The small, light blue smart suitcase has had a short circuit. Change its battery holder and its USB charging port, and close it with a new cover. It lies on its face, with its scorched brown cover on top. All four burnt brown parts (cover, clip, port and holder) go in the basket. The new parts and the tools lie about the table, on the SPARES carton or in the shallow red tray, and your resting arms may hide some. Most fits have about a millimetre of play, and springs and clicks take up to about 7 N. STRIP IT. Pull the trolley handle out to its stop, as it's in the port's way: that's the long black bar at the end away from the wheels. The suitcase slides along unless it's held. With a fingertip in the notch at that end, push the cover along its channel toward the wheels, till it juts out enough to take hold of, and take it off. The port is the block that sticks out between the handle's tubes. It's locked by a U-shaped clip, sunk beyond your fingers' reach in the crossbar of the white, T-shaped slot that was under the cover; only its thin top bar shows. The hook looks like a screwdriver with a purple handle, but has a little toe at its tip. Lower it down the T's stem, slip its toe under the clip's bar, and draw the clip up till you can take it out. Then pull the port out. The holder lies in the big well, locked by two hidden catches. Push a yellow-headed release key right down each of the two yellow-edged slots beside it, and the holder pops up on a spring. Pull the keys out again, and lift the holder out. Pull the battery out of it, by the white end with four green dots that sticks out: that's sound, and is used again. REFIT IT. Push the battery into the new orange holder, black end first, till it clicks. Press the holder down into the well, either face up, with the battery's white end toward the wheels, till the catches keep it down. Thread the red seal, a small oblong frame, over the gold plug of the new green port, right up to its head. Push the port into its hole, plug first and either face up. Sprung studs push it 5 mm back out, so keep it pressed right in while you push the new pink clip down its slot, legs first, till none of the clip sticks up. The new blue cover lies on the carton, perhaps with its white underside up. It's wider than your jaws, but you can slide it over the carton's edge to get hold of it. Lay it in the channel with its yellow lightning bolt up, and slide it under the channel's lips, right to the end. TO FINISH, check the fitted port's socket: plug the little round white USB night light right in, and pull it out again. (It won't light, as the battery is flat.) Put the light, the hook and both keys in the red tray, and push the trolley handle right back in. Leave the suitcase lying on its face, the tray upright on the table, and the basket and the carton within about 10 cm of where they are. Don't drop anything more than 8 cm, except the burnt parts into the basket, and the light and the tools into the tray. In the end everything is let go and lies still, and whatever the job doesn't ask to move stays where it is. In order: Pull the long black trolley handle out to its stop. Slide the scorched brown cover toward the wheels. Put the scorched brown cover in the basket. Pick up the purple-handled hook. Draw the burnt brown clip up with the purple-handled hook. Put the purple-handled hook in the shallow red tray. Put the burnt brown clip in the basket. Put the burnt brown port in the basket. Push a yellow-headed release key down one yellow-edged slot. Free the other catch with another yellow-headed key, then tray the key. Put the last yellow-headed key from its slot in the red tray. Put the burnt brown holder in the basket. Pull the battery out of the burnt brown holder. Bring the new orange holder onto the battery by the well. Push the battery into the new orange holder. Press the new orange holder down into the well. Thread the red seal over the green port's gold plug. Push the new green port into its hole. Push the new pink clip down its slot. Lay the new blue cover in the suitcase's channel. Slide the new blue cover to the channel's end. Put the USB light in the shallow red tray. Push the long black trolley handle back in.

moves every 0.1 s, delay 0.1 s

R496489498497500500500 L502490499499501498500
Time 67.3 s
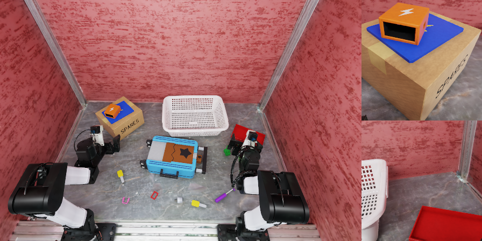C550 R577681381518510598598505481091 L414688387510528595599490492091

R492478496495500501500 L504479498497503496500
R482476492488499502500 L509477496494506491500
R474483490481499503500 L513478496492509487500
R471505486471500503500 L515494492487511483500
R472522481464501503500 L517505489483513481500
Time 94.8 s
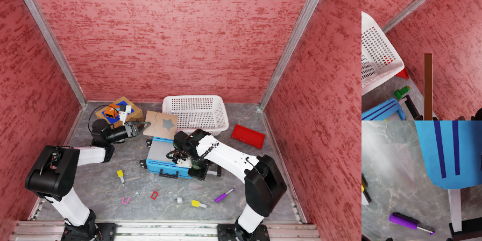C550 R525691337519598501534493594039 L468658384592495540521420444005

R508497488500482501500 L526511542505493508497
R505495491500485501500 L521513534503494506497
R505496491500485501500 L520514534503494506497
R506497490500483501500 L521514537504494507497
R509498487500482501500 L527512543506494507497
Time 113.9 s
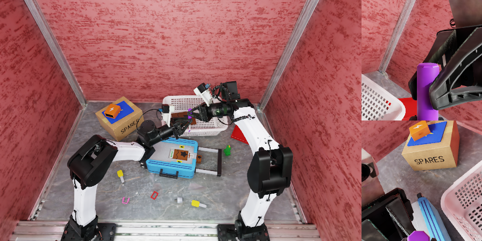C550 R511649390414543525544541580014 L512655387588483544534456417014

L501498499
L500498499
hold
L500498499
L500498499
L500498499
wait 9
R500500500500500500518
R500500500500500500518
R500500500500500500514
R499500497 L497500503
R499500496 L494500506
R499500496 L495500505
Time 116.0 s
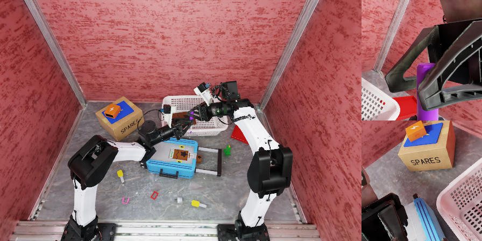C550 R511650391415544527546539580031 L514655385589483542531456416014

R506497494 L496500504
R513493492 L497500502
R518490489 L497500502
R522485489 L498501502
R517492480497500497508 L491503494501500501490
R511500472495501492508 L485506485502502502490
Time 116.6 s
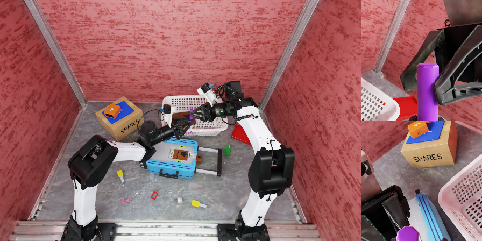C550 R516649389414545525545541580034 L514655385589483542531456416014

R505510460491501487505 L478508475503504504490
R503516452488501483500 L475506469505506505490
R501517457488501485500 L481502473506506504490
R502520460488501485500 L481503470506507504490
R504522462488502485500 L480507466506508505490
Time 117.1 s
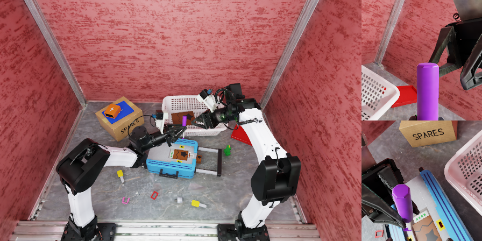C550 R516652377422559521551541575039 L505657377591485539530459414014

R504522460488503484500 L475512461506509506490
R504519459488502485500 L474510460507510506490
R505517461488503485500 L475510459508510506490
R506517463488504486500 L476512458508511507490
R506514472490504489500 L485509469506509505490
